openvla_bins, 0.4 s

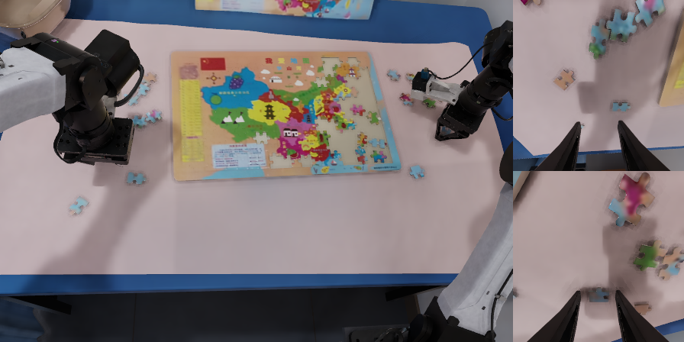R 399 -91 853, -12 41 90, 56 -72 40, 48. L -253 -19 689, -12 42 90, 99 7 9, 51. Camera 700, 12 -41 -90

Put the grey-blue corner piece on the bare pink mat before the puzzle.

128 128 128 128 128 127 120 128 128 128 128 128 128 135
